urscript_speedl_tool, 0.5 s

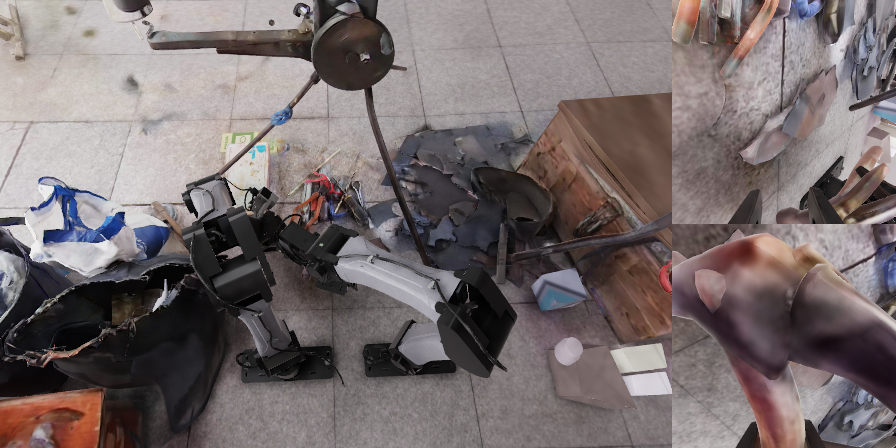R 23 803 316, 19 92 36, 27 -40 88, 24. L -102 811 380, 75 66 5, 66 -75 5, 29. Camera 905, 1 88 47, 100 -1 0

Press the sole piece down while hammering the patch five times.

speedl(in_tool([0.122, -0.056, -0.005, 0.43, 0.28, -0.53]), a=5) # right
rq_move(255) # right
speedl(in_tool([0.061, -0.017, -0.078, -0.27, 0.18, -0.73]), a=5) # left
rq_move(42) # left
